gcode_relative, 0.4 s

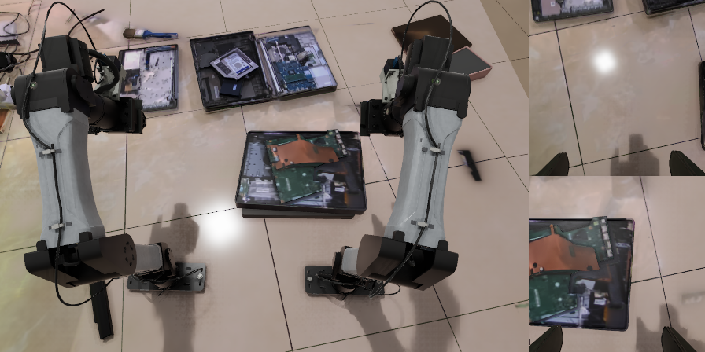R 277 -273 300, 45 0 -89, 0 -100 -1, 71. L 272 278 310, 48 0 -88, 1 -100 0, 71. Camera -146 -41 847, 47 2 -88, 2 -100 -1

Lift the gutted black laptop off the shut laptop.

T1 G91 G1 X4.5 Y-6.3 Z-32.6 A0.1 B3.6 C-0.6 S29.3
T2 G91 G1 X11.2 Y-42.1 Z-34.1 A0.1 B3.9 C-1.3 S29.5
